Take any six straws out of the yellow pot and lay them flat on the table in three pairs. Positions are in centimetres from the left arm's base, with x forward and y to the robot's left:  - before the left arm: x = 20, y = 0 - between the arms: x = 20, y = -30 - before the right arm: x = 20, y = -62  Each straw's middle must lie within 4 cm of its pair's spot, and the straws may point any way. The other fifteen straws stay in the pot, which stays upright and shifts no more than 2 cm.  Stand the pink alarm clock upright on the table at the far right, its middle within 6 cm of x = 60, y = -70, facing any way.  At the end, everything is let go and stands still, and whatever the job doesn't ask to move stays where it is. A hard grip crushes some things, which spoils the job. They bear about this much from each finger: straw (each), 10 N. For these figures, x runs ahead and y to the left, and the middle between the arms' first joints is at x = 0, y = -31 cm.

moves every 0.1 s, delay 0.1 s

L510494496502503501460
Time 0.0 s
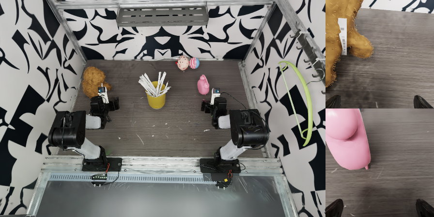C560 R571718390504553585600498497091 L417713393501546589600495502091

L521488491504507501460
L531481486506510502460
L536475483508512502478
L535475483508512503487
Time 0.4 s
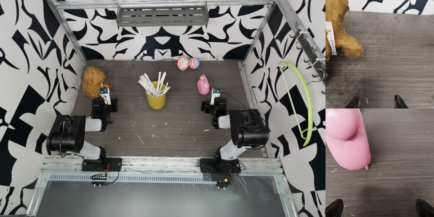C560 R571718390504553585600498497091 L425708390508542590600495493032

R500496500499498500481 L534478482508512503500
R501492501497497500481 L533480481507512503500
R502488502496495499490 L534481481507512504500
R501485504498496499500 L522486487505508503500
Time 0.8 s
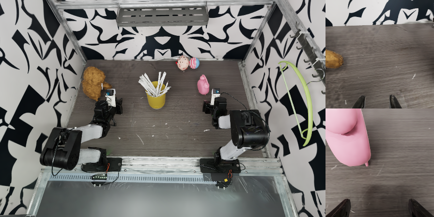C560 R571718389503556583600498498072 L437701384521533592598498478030

R499480505497493499500 L522487486505508503500
R497479503493490499500 L524487484505508504500
R498474504492488499500 L532483480507511504500
R497479503494490500500 L523486486506508503500
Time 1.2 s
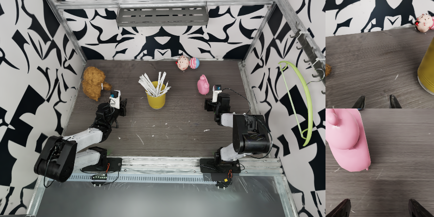C560 R572711391498558581600497504072 L447695379531528591594501467030

R494485500491489500500 L521488487506507503500
R493490498489489500500 L523488486506508504500
R494482501489488499500 L531482482507511504500
R496484501493490499500 L522484487506508503500
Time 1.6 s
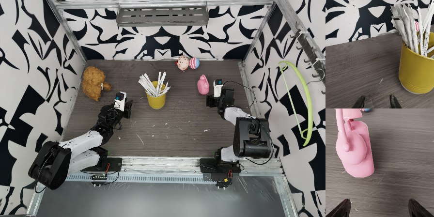C560 R572706393492564576599498513072 L456690374541522588590505457030

R494489505493490500500 L522483489507508503500
R493494507492491500500 L523483491507508503500
R493493513493491500500 L527479490508510503500
R494494510495493500500 L520478494508507502500
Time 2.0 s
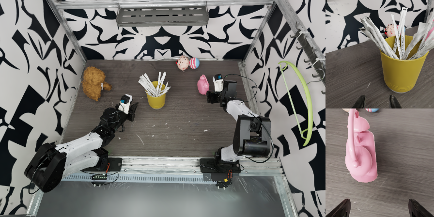C560 R571703396486569571598499520072 L463689370549521585585510448030

R493498508496494500500 L517477499508506501500
R492501507496495500500 L516478500508506501500
R492500510497495500500 L517479501507506500500
R493498510498495501500 L517480501507506500500
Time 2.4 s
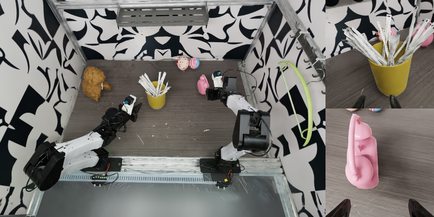C560 R570703399485572568597499523072 L467686369553519583582514444030

R492496509499495501500 L515481501507505499500
R493496506500496501500 L514481502507505499500
R493496504500497500500 L513481504507505499500
R494496502500497500500 L513480506507505498500
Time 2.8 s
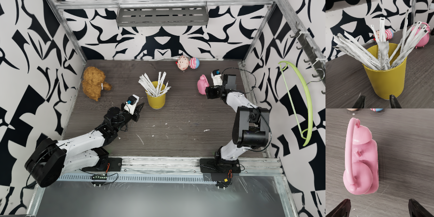C560 R570704400483572567597500524072 L470685369555518581580517442030

R494496503 L513480507507506498500
R496496503 L511481505507505498500
R496495503 L509482503507504498500
R496496502 L505482502506503498500
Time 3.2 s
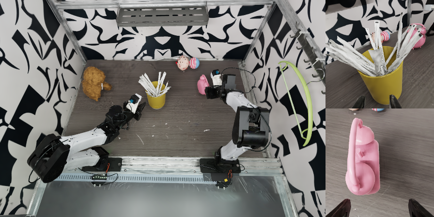C560 R569703401483572567597500525072 L473685370559517579577518439030

R497498501 L504483502505502498500
R498500500 L504484502505502497500
L503484503505501497500
L502487502504501498500
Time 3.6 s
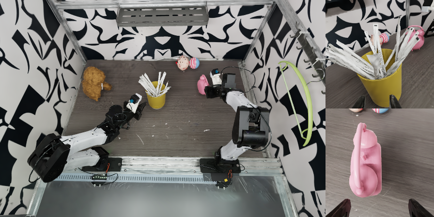C560 R568703401482572567596500526072 L474683370560515579576519438030

L501491502503501499500
L500496501
hold
hold
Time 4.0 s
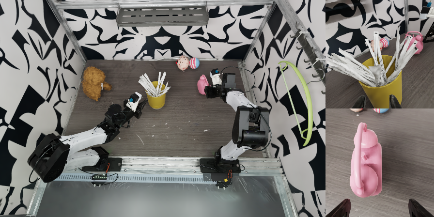C560 R568703401482572567596500527072 L474680371561512579576520438030

hold
hold
R494500502 L501500503501500499500
R488500504501499501500 L503499505503501497500
R484502508 L505499507505502496500
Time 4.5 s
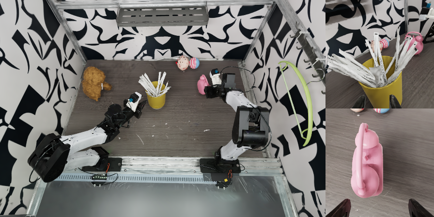C560 R566703401480572566596500528072 L475680371561511579576520438030

R486504512 L505497506507502494500
R492507516 L504495504508503493500
R497509517502504500500 L503494503508503493500
R501509517502504499500 L503495503508503494500
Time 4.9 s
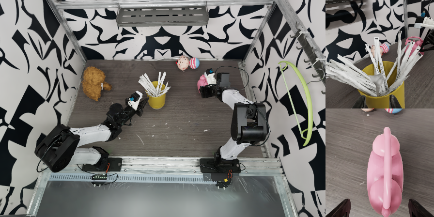C560 R561706404478573565595502531072 L476680375563503578576520438030

R502508517503504499500 L504497503507503494500
R501505516503504499500 L508498503504503496500
R502504515503504500500 L511498504502503497500
R502503513503503500500 L512495505501502497500
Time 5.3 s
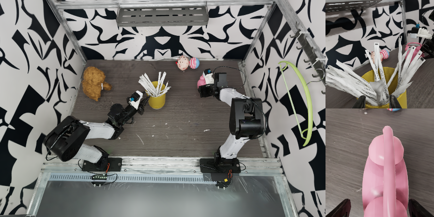C560 R560710407478573564595501531072 L478680376564497576575521437030

R503502512503503500500 L512496507
R503501509503503500500 L510499506
R503499507502503500500 L509503504
R503497505502503499461 L507503501
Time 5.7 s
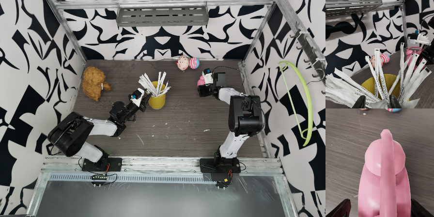C560 R560711409478573565595501531072 L480678380564494576575521438030

R503497504502503499461 L505504499
R503499503502503500480 L504504498
R503499503501503500491 L504504498
R503499503501503500491 L504504498
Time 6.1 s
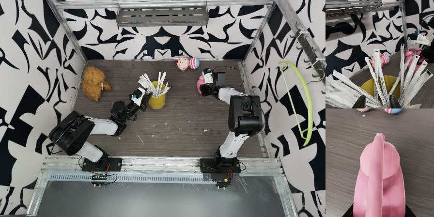C560 R560711409479573566595501530044 L481677380565494576575521438030

R503499502502502500491 L504505498
R502499502 L503504499
R501499502 L501504500
L500502500499500500478
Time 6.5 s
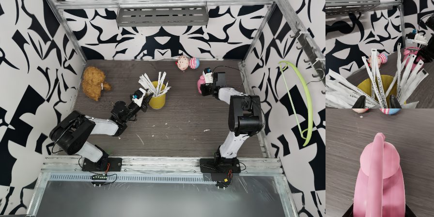C560 R561710410480572567596500528044 L482678379566495575574520436030

L499501501500500500478
L499501501500500500489
hold
hold
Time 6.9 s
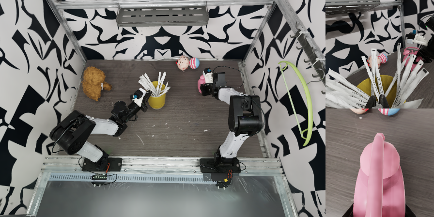C560 R561711410481571567596500528044 L482678379566495575575519436007

hold
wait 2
L500501500500500501509
hold
R500493499
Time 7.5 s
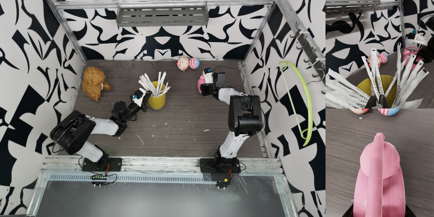C560 R561711410481571567596500528044 L482678379566495575575519436007

R500487499
R506477503499502500490 L501496500498499502500
R512467508499505500490 L501491499496499503500
R521463519501507500490 L501485498495499504500
R529463528503509500490 L501481497494499504500
R529472525502508499490 L502486497495499504500
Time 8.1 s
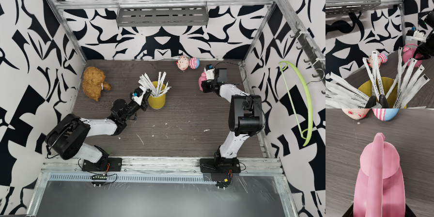C560 R565703415483571568597501524044 L482673379565498576575519436007

R530486526499508499490 L502490496495499504500
R530497526497508499490 L501494495495498504500
R533500529497508499490 L500490494496498504500
R529497523498507499490 L499489495498498503500
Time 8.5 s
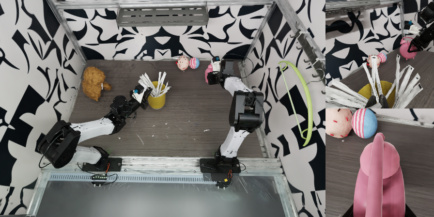C560 R574700423488571569599500517044 L483670378565503576574518436007

R530494524499507499490 L498486495
R530494527500507499490 L498486494
R533495532500508500490 L499482493
R536501532500509500490 L498476489503500499500
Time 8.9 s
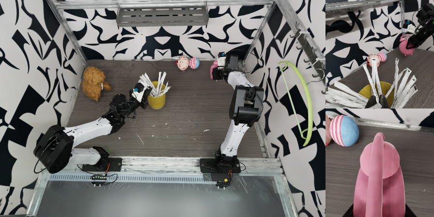C560 R582700432492571570599500511044 L483666377564505576575518436007

R537505531499510500490 L496474488505501498500
R526504520499507499490 L496480490504500498500
R518507515499506499490 L496479489505500498500
R514509510499506499490 L496478488505501497500
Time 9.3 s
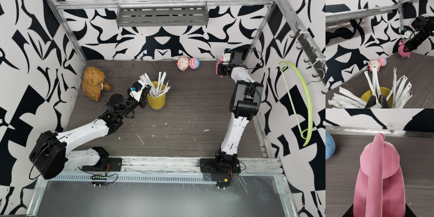C560 R592703439497572570600501503044 L483661374565501576575518436007

R511504510500505499490 L495472486506501497500
R509500508500504499490 L494469485507501496500
R506493507501503499490 L496464482505501498500
R506489507502502499490 L496459482504500499500
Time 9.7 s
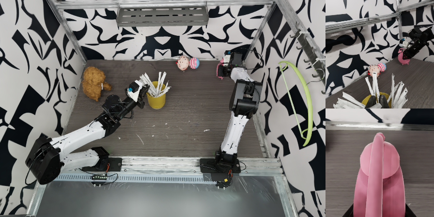C560 R593707440499573568600501501044 L481653370566495575574518436007

R506491506502502499490 L495454481
R505493504 L493455481
R504495503 L493470485499498503500
R503498502 L495482488496498507500
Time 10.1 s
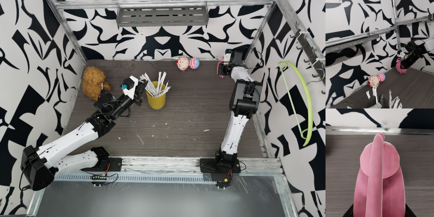C560 R593704441500572570600500500044 L481636364567488574574518436007

L497491490494499511500
R501502499 L500500489492500517500
R500502499 L501505488491501521500
L505518487489502525500
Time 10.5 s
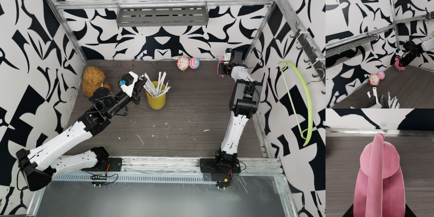C560 R593704441500572569600500499044 L481631361568499573572523434007

L508530489487502528500
L512544490486502530500
L512551490486502531500
L510550490487502528500
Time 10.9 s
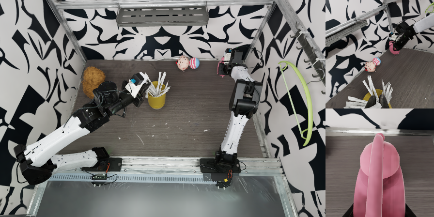C560 R593704441500572569600500499044 L487638357568524569562531428007

L507543492489501524500
L503532493492500519500
L501524494495500515500
L500518495496500512500
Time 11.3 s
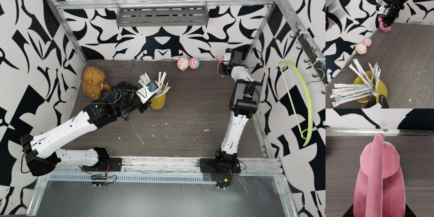C560 R593704441500572569600500499044 L491650355562546564553536423007

L500513496497500510500
L500510497498500508500
L499507498499500506500
L499506498499501505500
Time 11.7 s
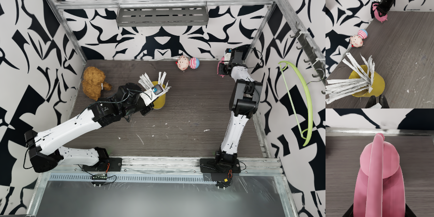C560 R593704441500572569600500499044 L491655354559553561549537421007

L500505498499501505500
L501505497499501505500
L502505497499501505500
L501503497500501504500
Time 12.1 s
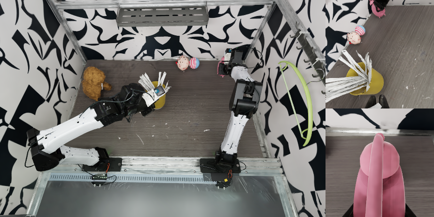C560 R593704441500572569600500499044 L492657354557557560547537420007

hold
L498498499
L498497499
L498497499
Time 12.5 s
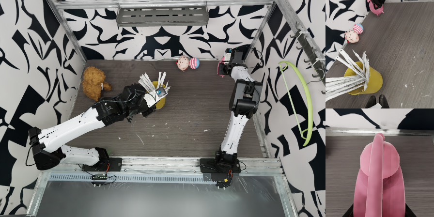C560 R593704441500572569600500499044 L493658354556558559546538420007

L498497499
L498498499
L498498500
L499498500
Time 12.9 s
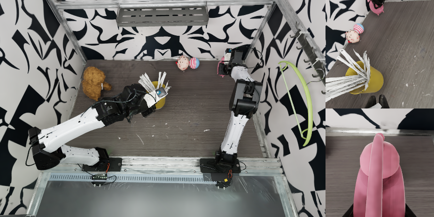C560 R593704441500572569600500499044 L492658353555558560545539420007

L499498500
L499498500
L499498500
L499498500
L499498500
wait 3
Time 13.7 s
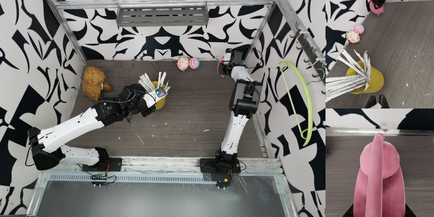C560 R593704441500572569600500499044 L492658353556558560546539420007

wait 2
R501506498 L504508498498500504500
R501512496 L508517497496501508500
R501516496 L513530496493502514500
R501516497 L516545494489502519500
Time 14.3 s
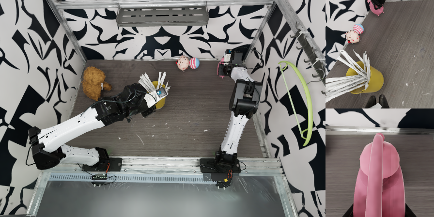C560 R594708440500573569600500499044 L494659353554560558543540419007

R500507501 L511540495491501516500
R500505502 L509542494491501517500
R500507502 L509541493490501518500
R500508501 L509534495492500515500
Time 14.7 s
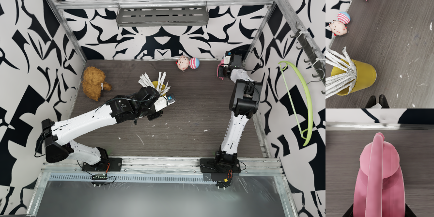C560 R594709440501572570600500499044 L498669351545573551534539414007

R500508500 L510541493490501518500
R500506500 L507545492490500520500
R500505499 L507537494491500517500
R499505499499500500534 L506543492491500518500
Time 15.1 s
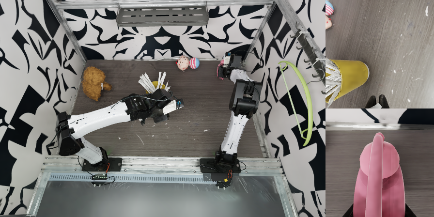C560 R594710440501572570600500499044 L504679350534583544525537411007

R500505499499500500534 L505545491490500520500
R499506498498500500522 L504537492492500516500
R499508496497500500500 L504541491491501518500
R499509495497500500500 L501543490490501520500
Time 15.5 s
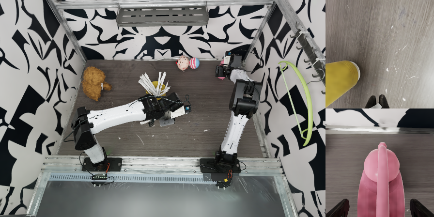C560 R594709441501570571600500499076 L507689348522590538518534408007

R499508496497499501500 L505545490489501521500
R498508496497499501500 L504550488489501522500
R499500492 L500549486488501522500
R499492487 L498546486489501521500
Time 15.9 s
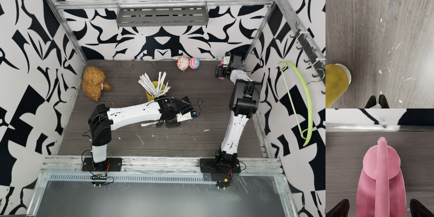C560 R594710441501571570600500499076 L512700347507595531510530405007

R499481480 L496542487489501520500
R500466475 L494540486489501519500
R500448473503500499500 L492538487490501519500
R500437473506499499500 L490536487490501518500
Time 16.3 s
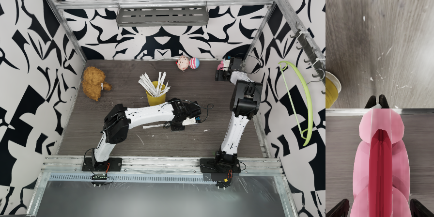C560 R594710433501575566600501498076 L515710346495597525506525403007

R499449480505499499500 L488528488492501515500
R496460478505498499460 L486527488492501514500
R492468474505496499460 L487526489492501514500
R481471468507494499471 L488528490493501513500
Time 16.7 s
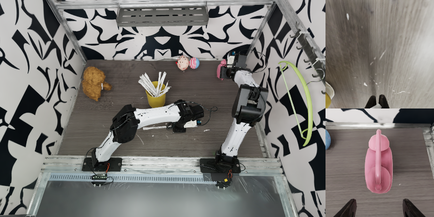C560 R593700426502573568600500497037 L515715345488597521504522402007

R474463470512493499491 L487531490494501511500
R476461482513493499495 L485527489495501510500
R471462486515493498500 L486525490495501509500
R467466486516493498500 L487526490495501508500
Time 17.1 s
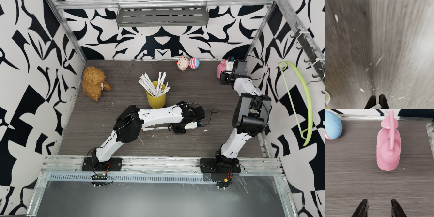C560 R588695417500569572600499501029 L515718345486597520503521402007

R472473486513494499500 L487525490495500508500
R471471486514495499500 L486524490495500509515
R471469487516496499500 L487522491496500509515
R474473488514497499500 L487520491496501509508
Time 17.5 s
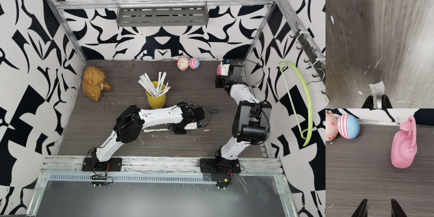C560 R578693410496564576600498507029 L515720345486597520502520402021

R472472487514497499500 L487519491496501508500
R472472487515498499500 L486519491496500508500
R477476488513498500500 L487517491496500508500
R474475487514498500500 L490500494497499505500
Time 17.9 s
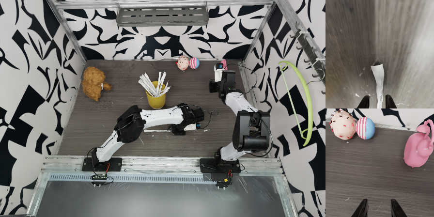C560 R568692404492559580599496513029 L513724344482597518501519402021

R472474487515499500500 L493482496
R476477488513499500500 L495477498500498500500
R474476487513499501500 L490467502503492494500
R475476487514499501500 L483459505505486489500
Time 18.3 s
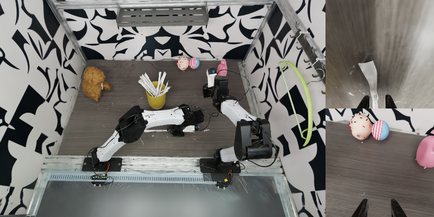C560 R560691399489554584598494517029 L511723343477596516501517401021

R478479488513500501500 L483457506505486488500
R475479487513499501500 L482453509507484485500
R476477487514500502500 L477458511508482484500
R478478487513500502500 L473467509507483486500
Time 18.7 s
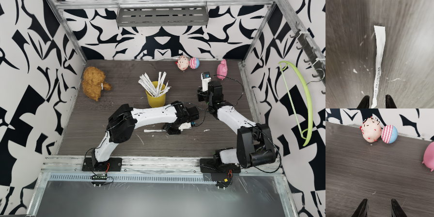C560 R550691394486548586598492520029 L503714342483597517514520403021

R477478487513500502500 L471468510508482485500
R478477488514500502500 L472468512509482484500
R477479487513500503500 L471470511508483484500
R477479486513500503500 L468470512509482484500
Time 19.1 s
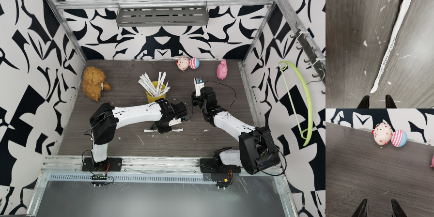C560 R541691388483543589596489524029 L492707343489597520530522407021

R477477486514500504500 L467472512509482484500
R478478486514500504500 L465474511509483485500
R478478486513501504500 L464475511509483485500
R478477486513501504500 L463476511509483485500
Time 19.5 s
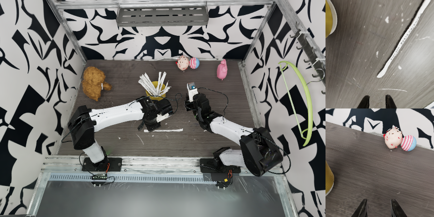C560 R532691383479537590595486527029 L479702345495597523546523414021

R478477486513501505500 L463477510509483485500
R479480486513501505500 L462478510510483485500
R479482486512501505500 L462479509510483485500
R478483486511500505500 L462480508509484486500
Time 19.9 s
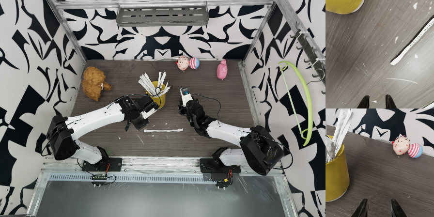C560 R523689377475529592594484530029 L465697346501596529562522424021

R477483486511500504500 L462480508509484486500
R477483485511500504500 L462481507510484486500
R478484486511500504500 L463482506509485486500
R477484486511500504500 L463482505510486487500
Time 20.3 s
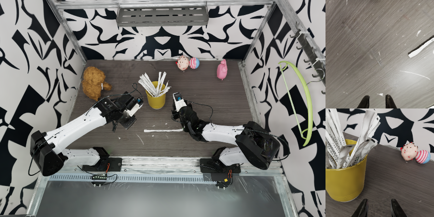C560 R514688372471523593593482533029 L451694347506593536576519438021

R476483486512500504500 L462483505510486487500
R477482486511500504500 L465485504510488489500
R477480488512500505500 L464485503510488489500
R476478489512500505500 L464484502510489489500
